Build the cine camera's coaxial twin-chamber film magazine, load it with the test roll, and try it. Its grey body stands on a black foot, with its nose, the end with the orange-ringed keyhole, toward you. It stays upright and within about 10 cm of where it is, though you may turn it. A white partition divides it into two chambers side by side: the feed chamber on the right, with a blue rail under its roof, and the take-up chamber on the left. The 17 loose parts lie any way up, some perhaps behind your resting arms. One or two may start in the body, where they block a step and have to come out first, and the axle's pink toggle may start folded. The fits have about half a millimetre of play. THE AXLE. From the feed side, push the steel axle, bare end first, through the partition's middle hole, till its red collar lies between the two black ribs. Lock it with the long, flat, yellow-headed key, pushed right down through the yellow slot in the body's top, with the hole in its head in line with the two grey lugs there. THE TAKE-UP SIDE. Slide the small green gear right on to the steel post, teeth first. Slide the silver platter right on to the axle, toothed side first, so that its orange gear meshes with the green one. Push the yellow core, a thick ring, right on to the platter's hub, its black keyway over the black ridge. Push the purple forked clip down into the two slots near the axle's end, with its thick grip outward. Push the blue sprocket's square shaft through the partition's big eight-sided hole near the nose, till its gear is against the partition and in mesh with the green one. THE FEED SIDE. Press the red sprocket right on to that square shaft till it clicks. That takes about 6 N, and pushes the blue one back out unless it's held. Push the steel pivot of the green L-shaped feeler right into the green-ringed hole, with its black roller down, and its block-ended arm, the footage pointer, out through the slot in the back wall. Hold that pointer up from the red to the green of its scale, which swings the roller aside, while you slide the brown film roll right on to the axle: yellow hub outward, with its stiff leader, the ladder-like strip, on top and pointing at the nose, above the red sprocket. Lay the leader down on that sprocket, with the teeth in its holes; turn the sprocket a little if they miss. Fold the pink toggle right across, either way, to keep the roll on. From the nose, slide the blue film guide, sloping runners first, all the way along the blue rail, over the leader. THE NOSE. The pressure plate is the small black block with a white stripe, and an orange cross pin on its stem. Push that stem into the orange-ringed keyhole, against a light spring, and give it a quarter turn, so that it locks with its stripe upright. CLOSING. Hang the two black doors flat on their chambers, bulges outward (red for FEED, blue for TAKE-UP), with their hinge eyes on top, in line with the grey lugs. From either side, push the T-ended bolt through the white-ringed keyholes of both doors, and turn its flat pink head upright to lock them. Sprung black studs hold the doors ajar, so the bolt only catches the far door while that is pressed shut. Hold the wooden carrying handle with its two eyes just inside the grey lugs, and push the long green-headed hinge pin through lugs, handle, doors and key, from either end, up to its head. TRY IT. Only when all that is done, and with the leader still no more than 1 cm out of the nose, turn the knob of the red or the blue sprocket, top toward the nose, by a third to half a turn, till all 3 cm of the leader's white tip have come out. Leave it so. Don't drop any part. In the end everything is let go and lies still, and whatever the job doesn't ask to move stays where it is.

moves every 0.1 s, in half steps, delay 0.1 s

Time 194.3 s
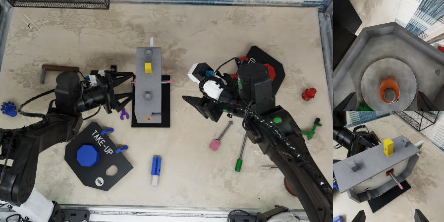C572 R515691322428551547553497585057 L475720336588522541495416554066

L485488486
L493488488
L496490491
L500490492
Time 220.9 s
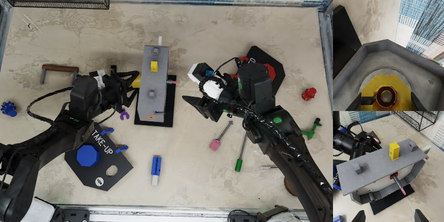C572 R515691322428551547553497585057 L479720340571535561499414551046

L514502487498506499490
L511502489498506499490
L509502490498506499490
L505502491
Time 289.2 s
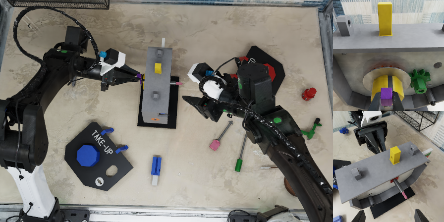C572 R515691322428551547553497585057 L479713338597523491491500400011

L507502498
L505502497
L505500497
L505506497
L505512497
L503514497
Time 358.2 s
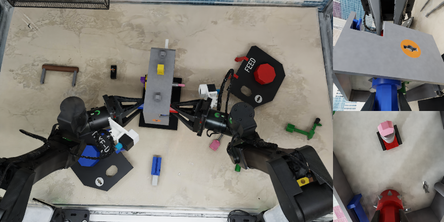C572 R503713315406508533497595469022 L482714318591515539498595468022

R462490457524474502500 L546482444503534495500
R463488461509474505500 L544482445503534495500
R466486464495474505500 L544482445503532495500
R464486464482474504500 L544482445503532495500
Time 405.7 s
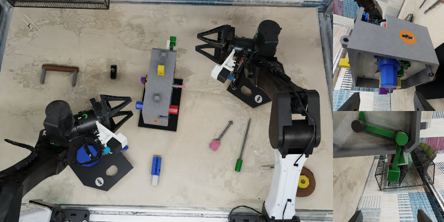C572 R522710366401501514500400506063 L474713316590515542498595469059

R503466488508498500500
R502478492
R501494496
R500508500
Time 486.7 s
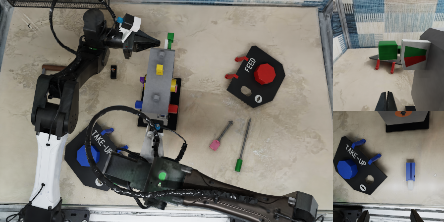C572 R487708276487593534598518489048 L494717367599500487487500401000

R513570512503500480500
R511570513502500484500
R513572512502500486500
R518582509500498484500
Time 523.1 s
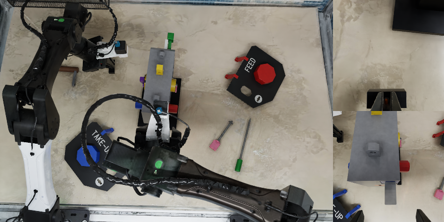C572 R496697296505573568600502490061 L457736356551586500501500400006

R533372430493470533500 L529348454512492454494
R539378425492466531500 L528346450513492450494
R541390424492464529500 L526358443510494449494
R552406429491462527500 L539374438508498448494
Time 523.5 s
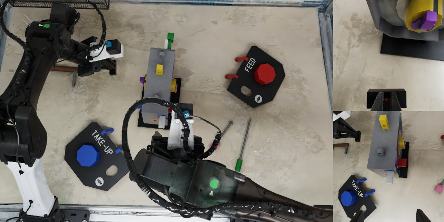C572 R503676286480572566597523504061 L461714346568573507503506400006

R561416434491460527500 L551380435506500448494
R558434445493462525500 L555394440505502452494
R550450453496462524500 L556404447506502456494
R537466462499464520500 L556416453506504460494
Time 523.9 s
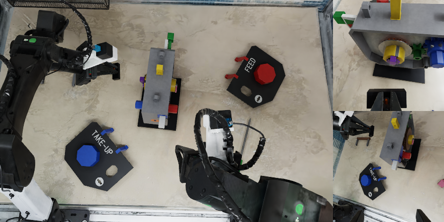C572 R515662277458568560590539520061 L466699336581558509505508400006

R523484467502464515500 L560428454504506464494
R512486470506464518500 L565430459503508466494
R507482473509464519500 L567434460503510466494
R504478476515466523500 L572438461502512468494
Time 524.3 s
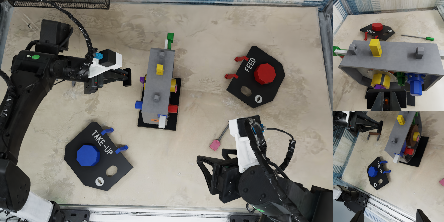C572 R523661273446564554584545531061 L476691328589546506503508400006

R499476479519466524500 L574442462502512469494
R494478482521466522500 L577444467501512471494
R492474483527468522505 L574444462501514473494
R486474484530468520505 L569444458501514473494
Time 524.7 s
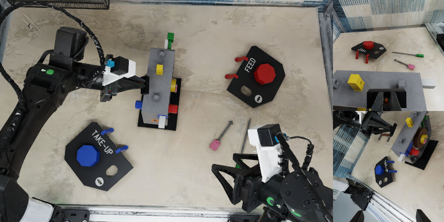C572 R529660270434554553575549543062 L488685320594535499496507400006

R486474484532468519500 L566442455501514473494
R489470489535470518500 L565444451500516475494
R487470488539472517500 L565442449500516475494
R485472486539472517500 L563444449498516475494
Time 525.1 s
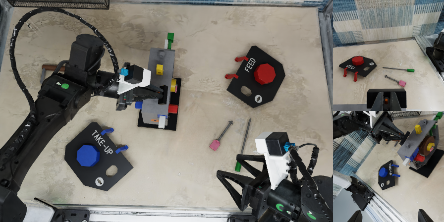C572 R530661269428543554569547555065 L498680311596526490488505401006

R485472486541472515500 L558446445498516477494
R487468486544476514500 L555442442498518477494
R487468486544476512500 L551440441498518477494
R486470484545476510500 L547440434498518477494
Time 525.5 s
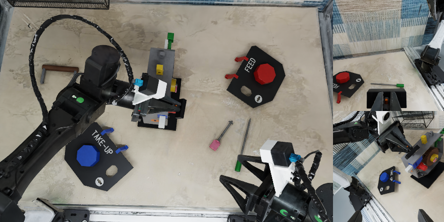C572 R531662267422532553562539568065 L508675301596517480479502402006

R489472487545478510500 L541442430497518479494
R490474485545480508500 L538442429497518479494
R490474483546480506500 L530442427497520479494
R491474481547480504500 L524444426496520478494
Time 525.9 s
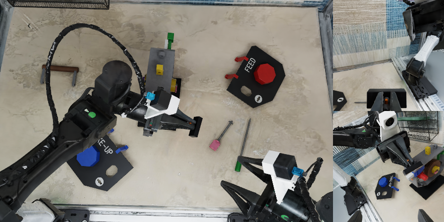C572 R531662266418522554558527577065 L514670289594509468468500405006

R492476483545482504500 L521446429495518480494
R491476487536486504500 L514454448498514483494
R490478485532484502500 L507456458500510484494
R490478485531486502500 L504460464500508485494
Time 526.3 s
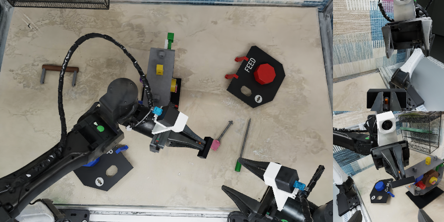C572 R531662265416514553555515582065 L517666278591503459459498409006

R491482487529486501500 L502466463500508485494
R493482488526488503500 L503468466501508488494
R492482490522490502500 L501470473501506488494
R493482488520490501500 L501472480501504488494
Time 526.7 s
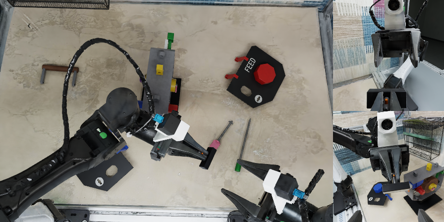C572 R532663265416510553554508584065 L518664273589499454454497411006

R493482488518490503500 L499474481501504490494
R494484492518492503500 L500476484503502490494
R494486492516492502500 L500476484503502490494
R494484492516492502500 L500476484503502490494
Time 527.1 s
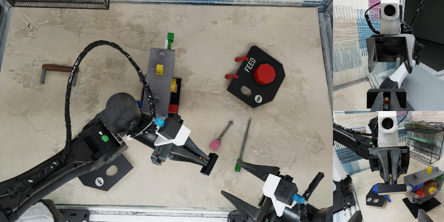C572 R531663264415508551552504586065 L518662270587497451451497413006

R496484493514494502500 L499480489503500490494
R496484493512494503500 L499482496502498492494
R495484495510494503500 L498484499502498492494
R495484495510494503500 L500484500504498493494
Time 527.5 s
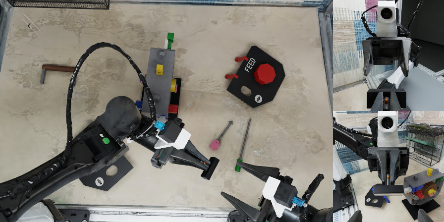C572 R531663263414507551551501586065 L518662268587496450450497413006

R495486497508496502500 L500484500504498493494
R497492497 L500484500504496493494
R498496499 L500486500504496493494
L499490502502498494494
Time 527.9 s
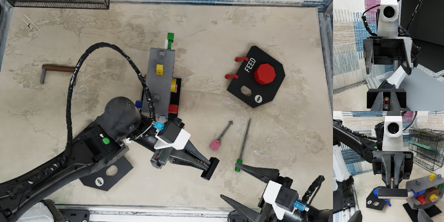C572 R530661262413504548548498588065 L518660268586495450449499414006

L501494502
R501502502 L501500504
R501502502 L503504505
L503506505
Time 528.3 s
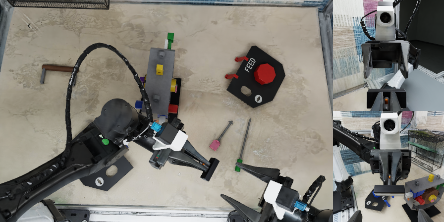C572 R530661263413504549549498587065 L518659268586494450449501414006

L503504505
L503504505
L501504504
L501504502
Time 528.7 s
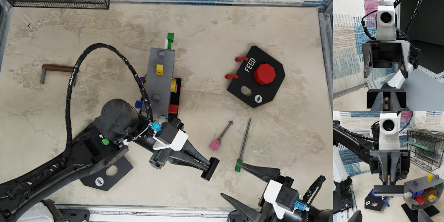C572 R530661263413504550550498587065 L518659268586494450450501413006

L501504502
L501504502
R489506503505498514500 L501504502
R479510509511498528500 L502504501
R473508516516502540500
R482486530522514549500 L502504501
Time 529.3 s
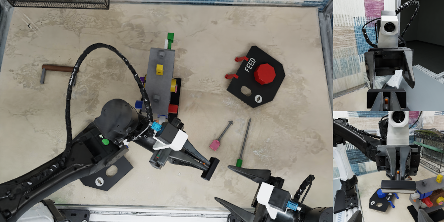C572 R525668261409499541541500591065 L518659268586494450450501413006

R499460533519520544500 L501504502
R505446535515522535500 L501504502
R507438527512516526500
R499452520509510519500
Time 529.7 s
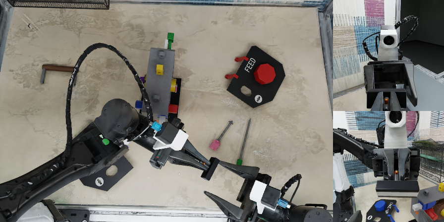C572 R523665265413483546547500588065 L518660268586494450450500413006

R489470518503506511500
R490480514502504509500
R489484511500502506500
R490484514500504506500
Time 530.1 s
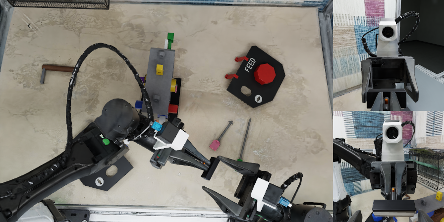C572 R522663267414480547548500588065 L518660268586494450450500413006

R486488513
R491490510
R498488508
R501488504
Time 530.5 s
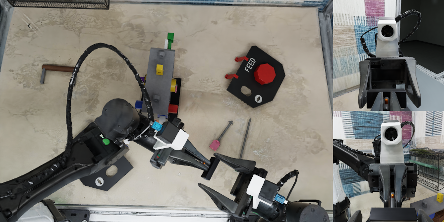C572 R520663268414480548548501587065 L518660268586494450450500413006

R501490504
R501492504
R499492504
R499494504
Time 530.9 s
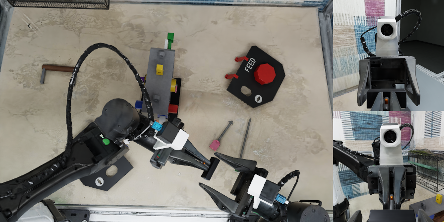C572 R520662268415478548549501587065 L518660268586494450450500413006

R499498504
hold
hold
hold
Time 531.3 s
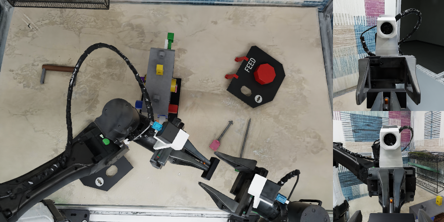C572 R520661268415478548549501587065 L518660268586494450450500413006

hold
R500502500501500498460
R500502500501500498460
R500502500501498498460
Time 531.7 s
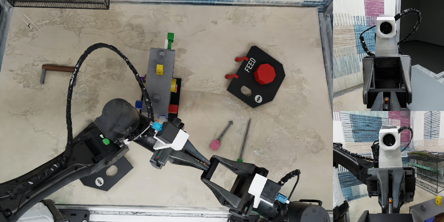C572 R520661268415477548549501587045 L518660268586494450450500414006

R499502498501498498460
R499502498501498498460
R499502498501498498460
hold
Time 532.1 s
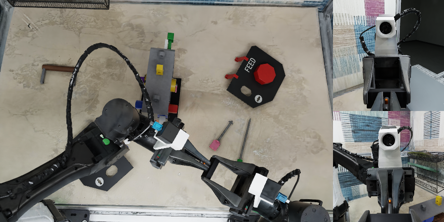C572 R520661269415478548549501587045 L518660268586494450450500413006

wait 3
L500498500502500501514
L500498500502500501514
L500498500500500500512
L501496498
R500496500 L498494499
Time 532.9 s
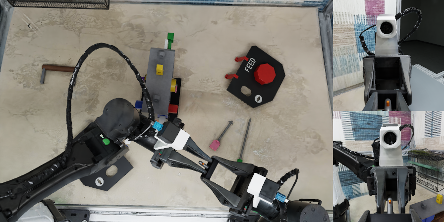C572 R520662268415479548548501587045 L518660268586494450450499413019

R502494501 L498494499
R502494501 L485496508
R502494501 L475496516502498499500
R502494501 L475498516
R502494501 L470498513
R501494498 L467498508
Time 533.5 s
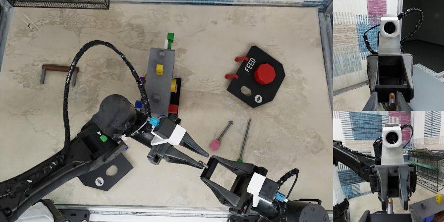C572 R520662269415479548549501587045 L516660271587495451451500413019

R501494498 L467498508
R501494498 L472498503
R502494499 L476498498
R501494498 L476500498
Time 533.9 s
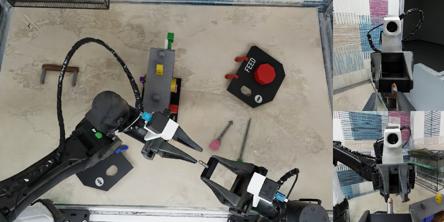C572 R520662269415479548549501587045 L514661273588494452452500412019

R501496498 L473498499
R501496498 L473498501
L473498499
L478498496
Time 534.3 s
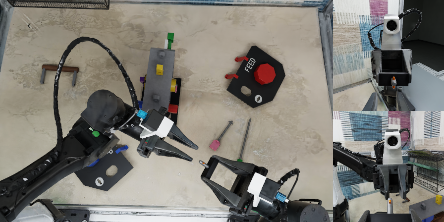C572 R520662269415478548549501587045 L511661275588494452452500412019

L483498493
L488498491
L488498493
L491496494
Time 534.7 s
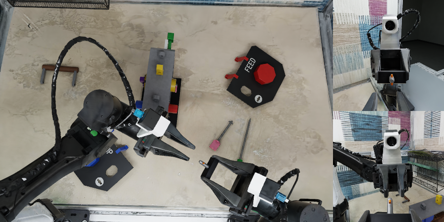C572 R520662269415478548549501587045 L510661274587494451451500413019

L495498497
hold
hold
hold
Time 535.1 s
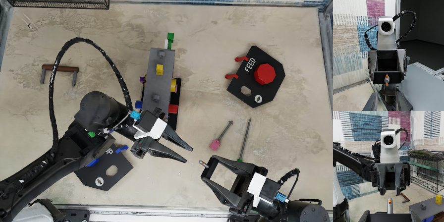C572 R520662269415478548549501587045 L509660273587494451450501413019

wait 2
R495486509511504489490 L489510518489496511500
R491472518522506479490 L478518536480492521500
R486464527531506469490 L467524545469488529500
R481474534533506461490 L464524542465490532500
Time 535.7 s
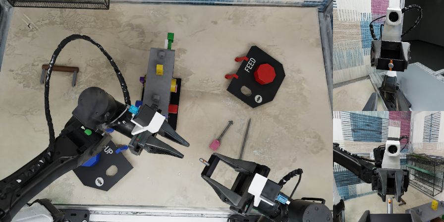C572 R520655271416478549552491585045 L506663279590497456456490411019

R479484534532502457490 L464520536463492529515
R475488533533500455490 L465516532463492529515
R477490539535498455490 L473516530462494527509
R478494542535498455490 L480516528462494527500
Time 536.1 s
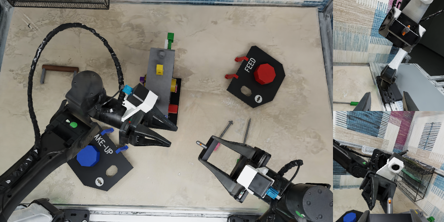C572 R517649278414486550551466579045 L500666286593503463466466412034

R480500551535496455490 L488522528460494525500
R482504553535494455490 L498526532460492526500
R486532554534492459490 L507536537458492526500
R486560552531492463490 L512538540457492528500
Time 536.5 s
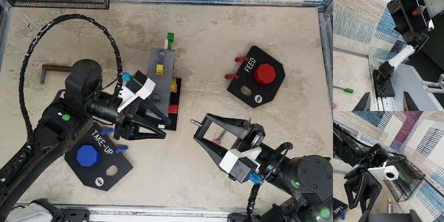C572 R515646289413494549543442569045 L499669290594507466474447419034

R490562530522492473490 L512530532468492520500
R491574516515492483490 L525526521474492518500
R496586507509494490490 L539522508479494515500
R498596506504496493490 L548522505480496513500
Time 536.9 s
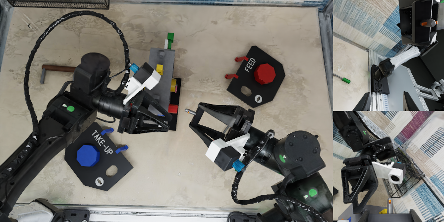C572 R514657294412501547534432565045 L501673293594512468484434427034

R501568502503498495490 L544518506485498508500
R503548497506498500490 L528508510493498504500
R504540493506498502490 L518502511
R504548493 L512500507
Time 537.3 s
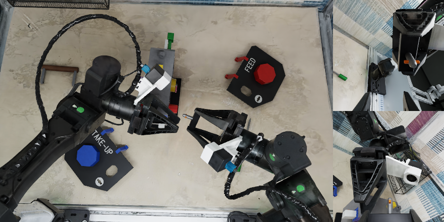C572 R514666294411502546532430564045 L505676293594513468487428432034

R503546495 L513500506
R503540497 L511500505
R505534497 L511500505
R505532497 L511498505
